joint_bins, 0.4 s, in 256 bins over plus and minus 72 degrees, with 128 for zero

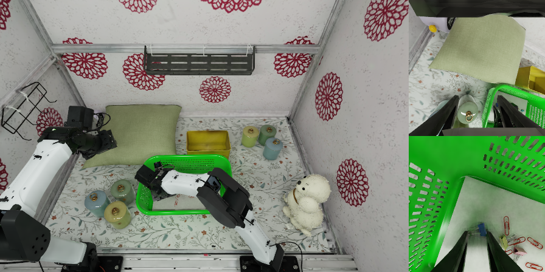R joints 60 126 91 -38 16 38, 286 84 25, 41 9 -91, 32 -94 5, 31. L joints -2 84 80 -55 0 -26, 362 292 234, 55 -2 -84, 33 -91 24, 70. Camera -143 -77 861, 67 0 -75, 0 -100 1

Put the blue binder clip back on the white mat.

128 128 128 129 128 128 108 128 128 128 128 128 128 192
